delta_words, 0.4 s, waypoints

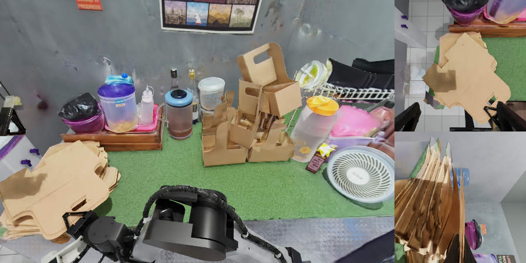R -339 537 229, -91 3 41, -3 -100 0, 5. L -449 305 322, -6 87 48, 100 2 9, 93. Camera 629, 3 67 74, 100 -4 0

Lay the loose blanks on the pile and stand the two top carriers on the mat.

R left 2 down 8 away 3 ccw 1 close 5
